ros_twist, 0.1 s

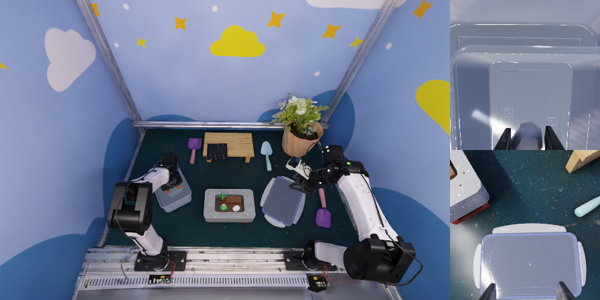R 259 -243 204, 30 48 -82, 85 -52 0, 47. L 340 317 26, 29 17 -94, 51 -86 0, 26. Camera -121 65 880, 63 -2 -78, -1 -100 2

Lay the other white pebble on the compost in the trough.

right_twist: {linear: {x: 0.000, y: 0.000, z: 0.000}, angular: {x: 0.00, y: 0.00, z: 0.00}}
right_gripper: {position: 0.047}
left_twist: {linear: {x: 0.003, y: -0.004, z: -0.002}, angular: {x: 0.01, y: 0.01, z: -0.02}}
left_gripper: {position: 0.017}
